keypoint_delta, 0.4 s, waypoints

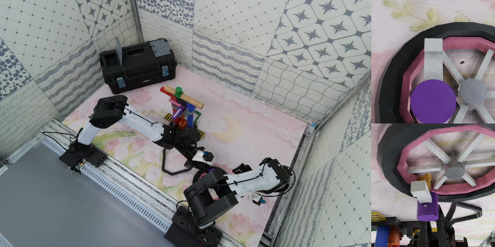R 172 834 287, -44 81 39, -67 -1 -74, 63. L 91 908 354, 69 57 -45, -54 -1 -84, 16. Camera 964, 0 84 55, 100 0 0

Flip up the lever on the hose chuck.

R500500500503500503497500497 L499521501504507515487507489
